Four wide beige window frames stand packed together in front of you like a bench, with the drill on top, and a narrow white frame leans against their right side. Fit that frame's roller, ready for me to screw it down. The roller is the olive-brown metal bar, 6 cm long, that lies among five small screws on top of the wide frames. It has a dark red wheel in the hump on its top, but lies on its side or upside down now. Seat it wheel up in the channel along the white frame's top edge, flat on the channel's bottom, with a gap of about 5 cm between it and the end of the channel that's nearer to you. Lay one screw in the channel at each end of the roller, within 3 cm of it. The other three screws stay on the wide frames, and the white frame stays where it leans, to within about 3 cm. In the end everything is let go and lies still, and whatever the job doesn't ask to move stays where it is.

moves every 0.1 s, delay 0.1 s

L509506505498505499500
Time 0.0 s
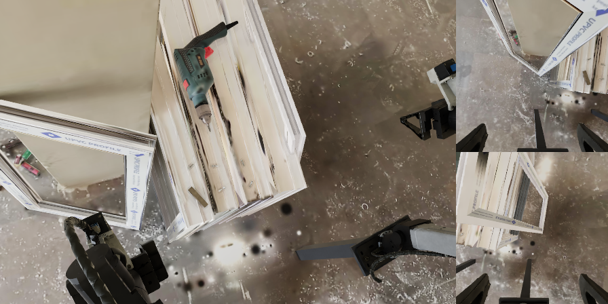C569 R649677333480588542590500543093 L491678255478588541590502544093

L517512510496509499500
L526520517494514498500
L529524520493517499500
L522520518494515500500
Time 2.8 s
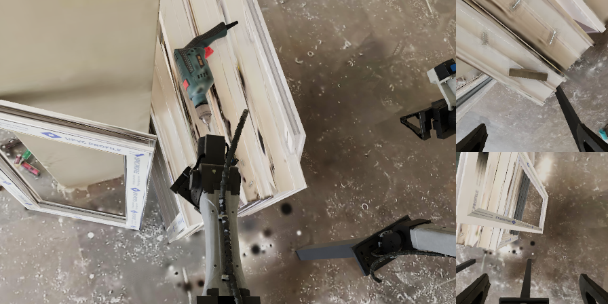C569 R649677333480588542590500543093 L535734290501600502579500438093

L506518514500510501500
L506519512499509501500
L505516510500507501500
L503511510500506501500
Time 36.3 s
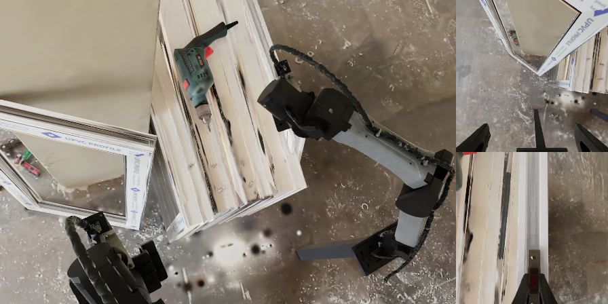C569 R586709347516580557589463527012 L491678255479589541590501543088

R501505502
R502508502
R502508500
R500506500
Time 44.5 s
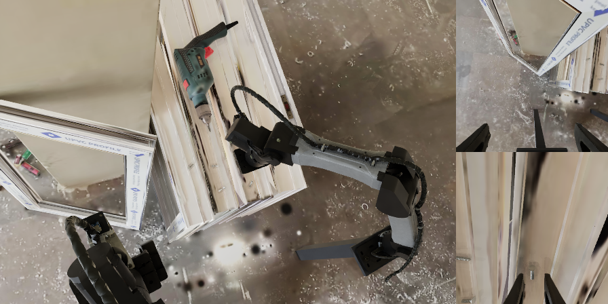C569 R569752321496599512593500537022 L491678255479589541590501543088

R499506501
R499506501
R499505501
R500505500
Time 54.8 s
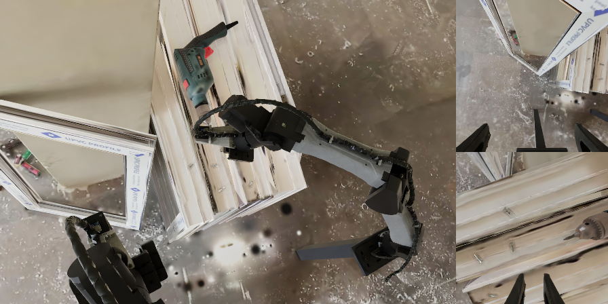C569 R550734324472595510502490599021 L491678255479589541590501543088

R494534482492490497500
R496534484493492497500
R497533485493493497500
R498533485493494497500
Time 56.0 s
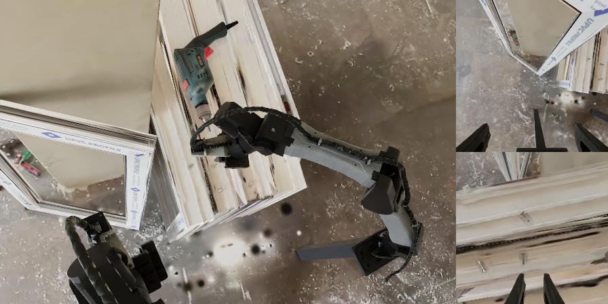C569 R548741320470595502489494599021 L491678255479589541590501543088

R501524490495498496500
R500522490495498496500
R500519491495498497500
R500511494497499498500
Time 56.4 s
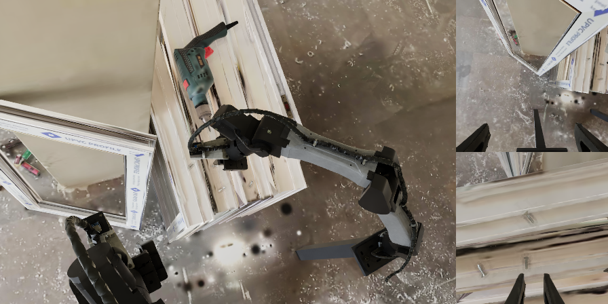C569 R548744319471596500488496599021 L491678255479589541590501543088

R500502498
R499496500
R499496501
R499496501
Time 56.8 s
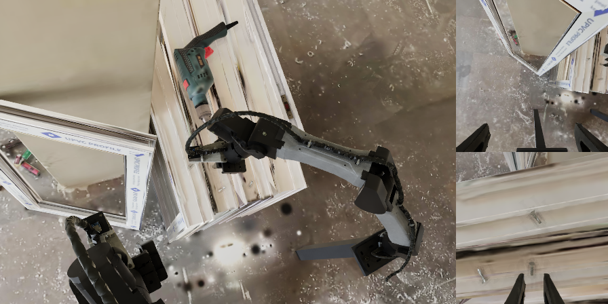C569 R548748317473596497487500599021 L491678255479589541590501543088

R500498501
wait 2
R501504499
R501508499500499500500
R501511498
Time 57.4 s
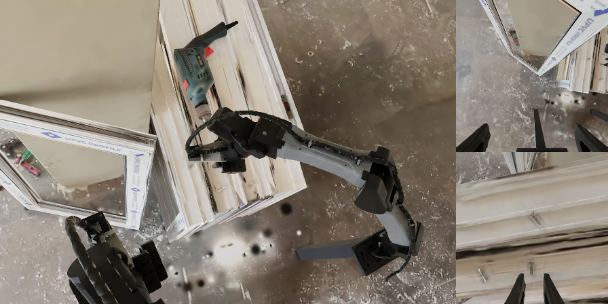C569 R548748317473596497487499599021 L491678255479589541590501543088

R501513498
R500513498
R500512498
R500512498
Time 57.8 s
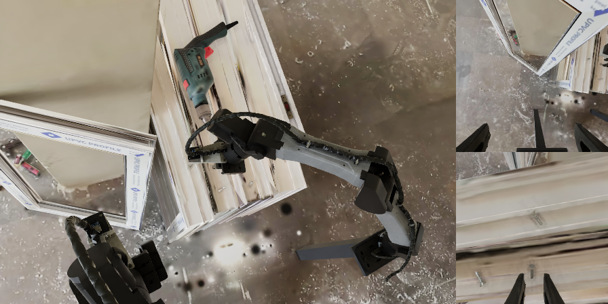C569 R548750317473596497487499599021 L491678255479589541590501543088

R501513498
R500511499
R500511499
R501511499
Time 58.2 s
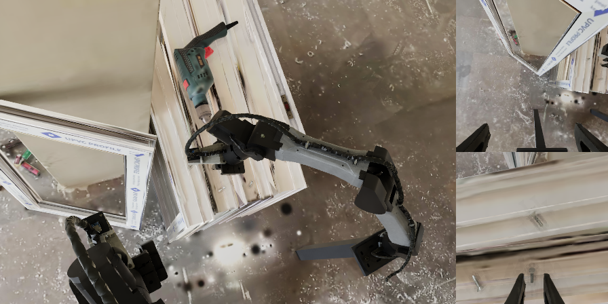C569 R548751317472596497487499599021 L491678255479589541590501543088

R501511498
R502511498
R502511498
R502511498
R502511498
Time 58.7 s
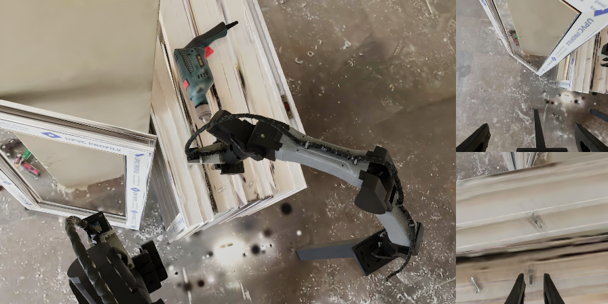C569 R547751317472596498487499599021 L491678255479589541590501543088

R502510498
R502506498
R501502499
hold
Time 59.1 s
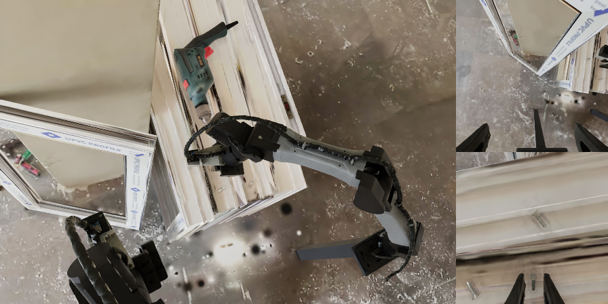C569 R548754316473596497487500599021 L491678255479589541590501543088

hold
hold
hold
R500499500500500500479
R500499500500500500479
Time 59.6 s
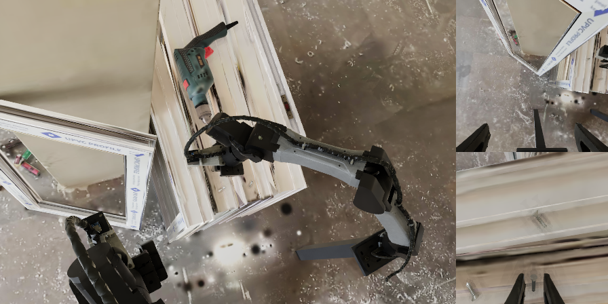C569 R548754316473596497486500599014 L491678255479589541590501543088

R500499501501500500493
R500499502501500500495
R500499502501500500495
R500498501501500500495
R500498502
R500498501
R500499501
R500499502
R500499502
R500499501
R500499501
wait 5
R502485501500502500495
R503472502500503499495
R510456505502511497495
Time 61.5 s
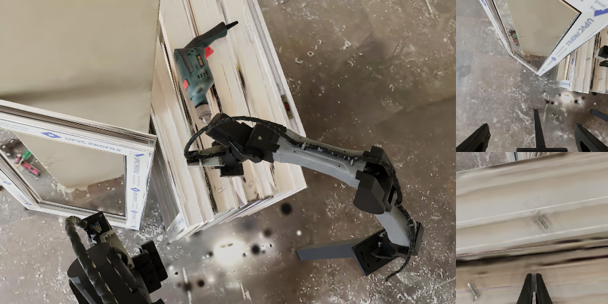C569 R548754316473596497486499599005 L491678255479589541590501543088

R513440508503517496495
R519438509504523496495
R522440509504525496495
R526449508504527495495
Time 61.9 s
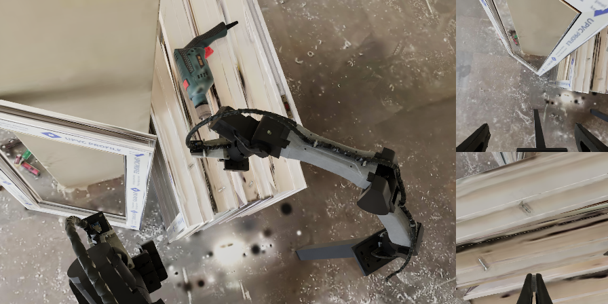C569 R551741319478597505500495600005 L491678255479589541590501543088

R527456508504528495495
R527461509505528495495
R528461509506529496495
R527459510508529498495
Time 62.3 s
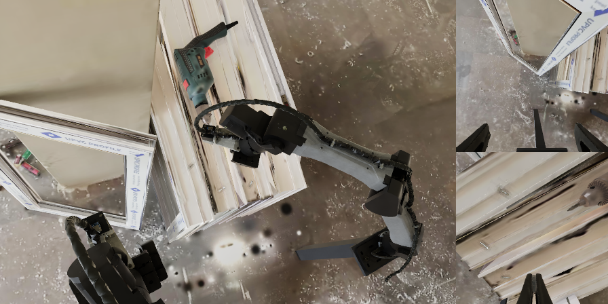C569 R558732322487598514523490597005 L491678255479589541590501543088

R527458509509529499495
R527458510510528500495
R527459510510528500495
R528460511511528501495
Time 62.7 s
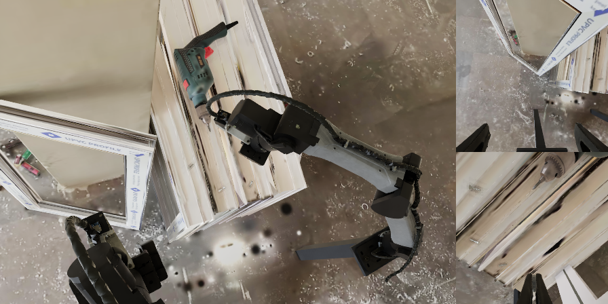C569 R565724325495597524546481587005 L491678255479589541590501543088

R529461511512528501495
R530462511513528502495
R530461511514527503495
R530462511515527504495
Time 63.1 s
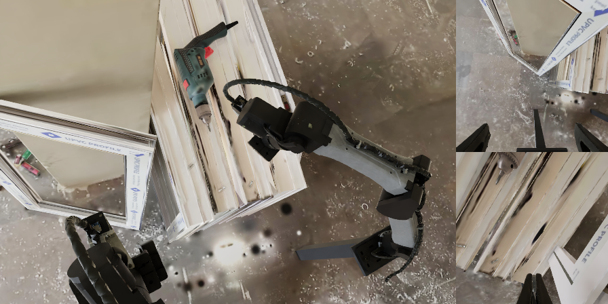C569 R572716328504594534565472570005 L491678255479589541590501543088

R531463511515527504495
R531468511515526504495
R530475511514524504495
R526480509512520503495
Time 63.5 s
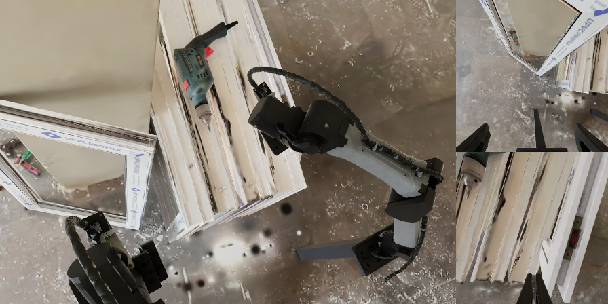C569 R578709331509589544579467552005 L491678255479589541590501543088

R524486509511516503495
R521490509509514503495
R519492509508512503495
R512490508508509504495
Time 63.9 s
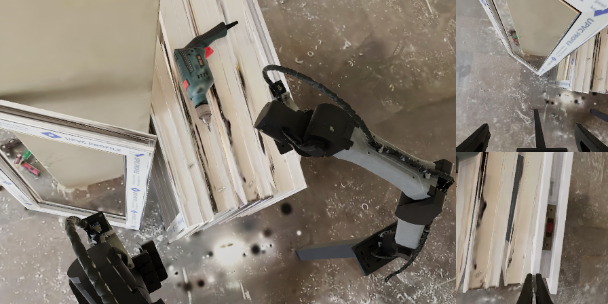C569 R584707332516586549585463537005 L491678255479589541590501543088

R510492508507507504495
R509494508506506504495
R508495507505505503495
R507494508504504503495
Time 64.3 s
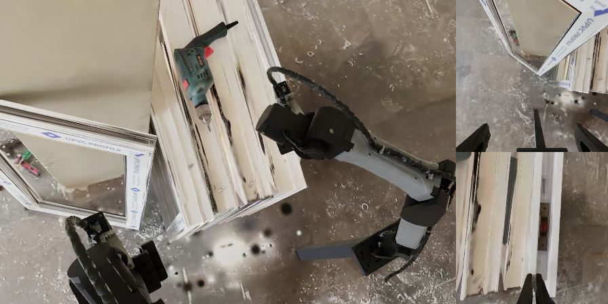C569 R586708332518584551587462532005 L491678255479589541590501543088

R507494508504504503495
R508492507504504503495
R507490506504503503495
R506488506504503503495
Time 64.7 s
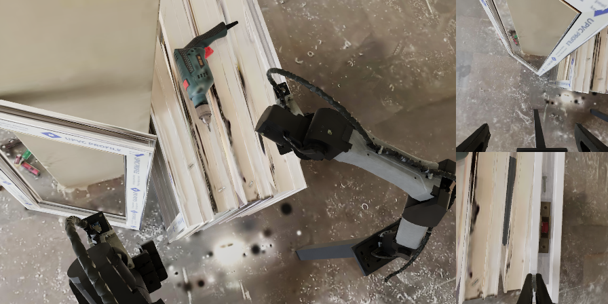C569 R587710333518584552587462531005 L491678255479589541590501543088

R506488506503503503495
R507489506503503502495
R507489506503503502495
R506490505503503502495
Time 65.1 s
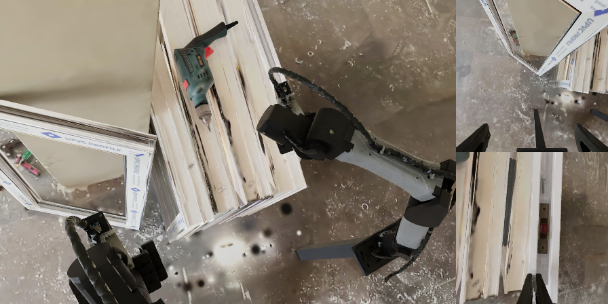C569 R587709333517583552588463530005 L491678255479589541590501543088

R504494503502502501495
R502498501
hold
hold
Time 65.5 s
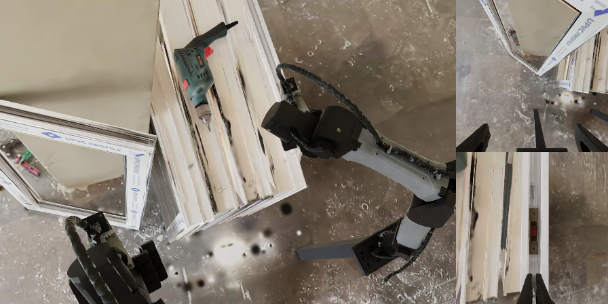C569 R588707334516582554589464527005 L491678255479589541590501543088

R501502500
R500502500
R500502500
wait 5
R502505501
R505508502
R506509502
R503505502
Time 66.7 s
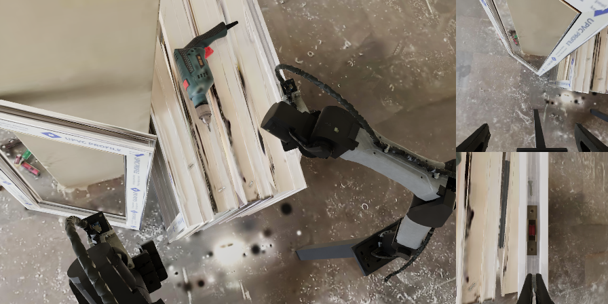C569 R590709335519583553589462527005 L491678255479589541590501543088

R499497501502500503495
R499495501502499503495
R499495500501499503517
R499495500501499503517
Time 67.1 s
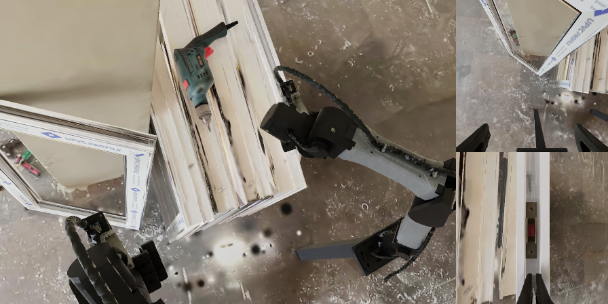C569 R590711335519583553589462526007 L491678255479589541590501543088

R500493500501499502513
R500493500501499502513
R500493500501499502513
R498483494502499502513
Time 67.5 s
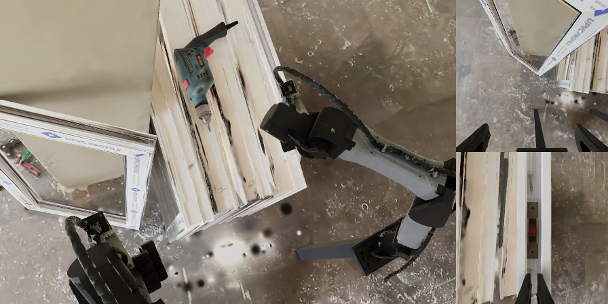C569 R590712335519583553589463527008 L491678255479589541590501543088

R495472488502499502513
R496464475504499502513
R498457465505499502512
R502473465504499500500
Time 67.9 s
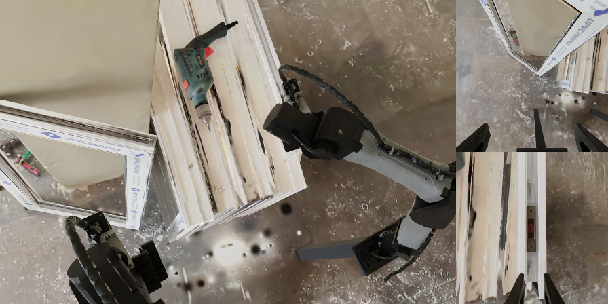C569 R589705332516582555590465527021 L491678255479589541590501543088

R505489475
R505498486501502498500
R504501490
R503501490501501498500
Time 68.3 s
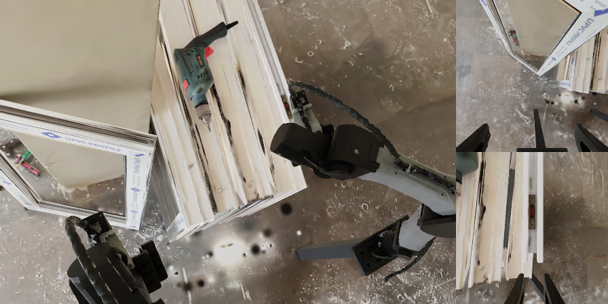C569 R589698325513580558590465528021 L491678255479589541590501543088

R503500489
R502501488501500498500
R501502491
R501503493
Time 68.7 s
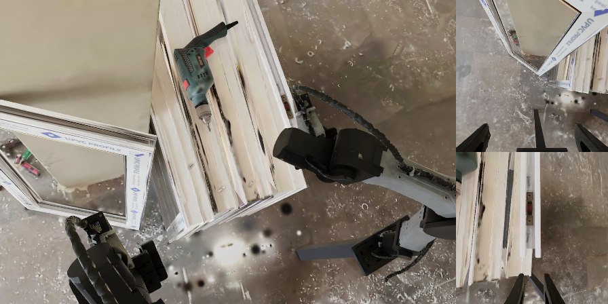C569 R590697323514580559590465526022 L491678255479589541590501543088

R501504495
R500504495
R500504495
R500504496
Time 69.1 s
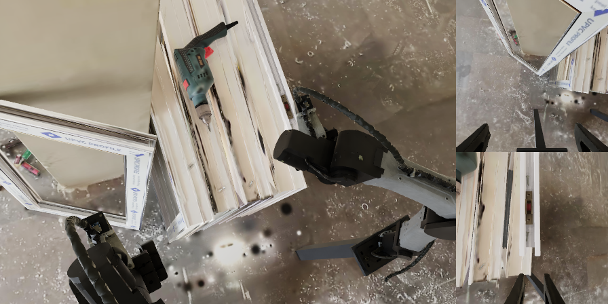C569 R590697322514580559590465526022 L491678255479589541590501543088

R500504496
R500504498
R500504499
R499504500
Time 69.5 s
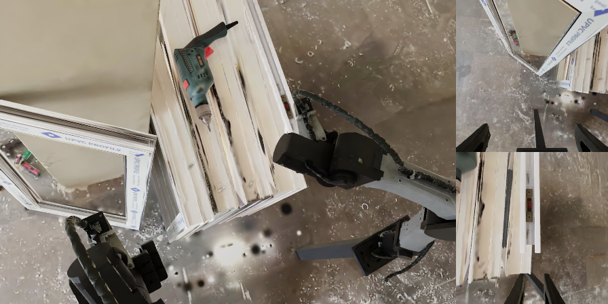C569 R590697321514579559590465526022 L491678255479589541590501543088

R499504500
R499504501
R499504501
R499504501
R498503501
R498503501
R498502500
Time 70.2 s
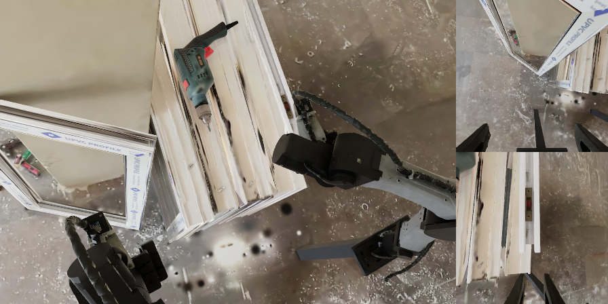C569 R590698321515579559590464526022 L491678255479589541590501543088

hold
hold
hold
hold
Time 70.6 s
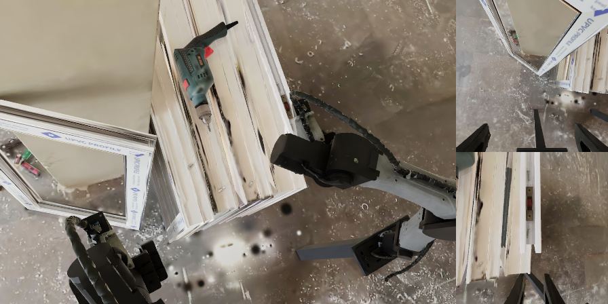C569 R590698321516579559589463526022 L491678255479589541590501543088

hold
hold
hold
hold
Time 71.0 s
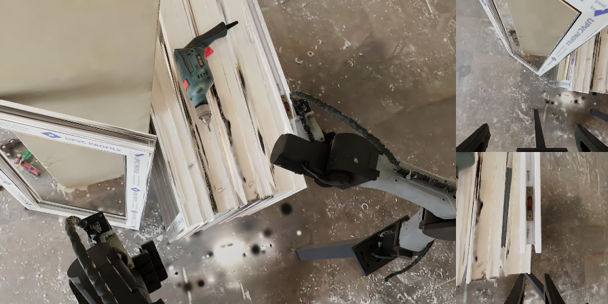C569 R590698321516579559589463526022 L491678255479589541590501543088

hold
hold
hold
hold
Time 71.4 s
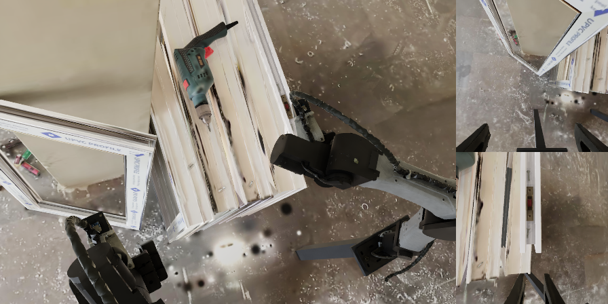C569 R590698321516579559589463526022 L491678255479589541590501543088

hold
hold
hold
